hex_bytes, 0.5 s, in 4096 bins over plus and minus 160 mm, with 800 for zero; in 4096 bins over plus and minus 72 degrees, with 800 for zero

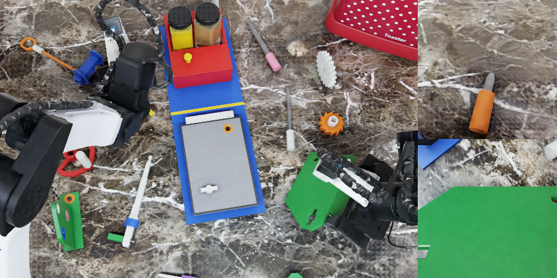R 217 785 191, -43 87 24, 50 1 87, 90. L -176 825 493, -23 49 84, 96 0 26, 24. Camera 853, -1 93 36, 100 1 0

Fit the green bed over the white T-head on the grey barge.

7FA8067FE8008008000CC800800800800800800BC1
